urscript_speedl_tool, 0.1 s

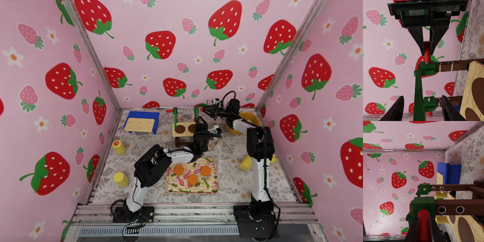R 143 685 664, -97 2 25, 2 100 -2, 16. L 104 670 554, 0 3 100, -4 100 -3, 52. Camera 893, 0 77 64, 100 0 0

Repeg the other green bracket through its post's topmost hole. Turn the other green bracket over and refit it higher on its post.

speedl(in_tool([0.000, 0.000, 0.000, 0.00, 0.00, 0.00]), a=5) # right
rq_move(255) # right
speedl(in_tool([0.000, 0.000, 0.000, 0.00, 0.00, 0.00]), a=5) # left
rq_move(115) # left
